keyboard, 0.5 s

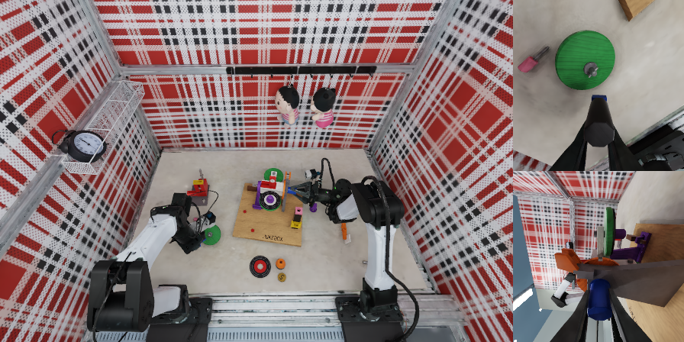R 146 752 525, -98 -3 18, -2 100 9, 26. L -229 809 326, 11 99 7, 69 -2 -73, 26. Camera 880, 0 77 64, 100 0 0

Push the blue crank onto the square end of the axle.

R> x4 L> d17 r22 w54 i6 q14 l12 x26
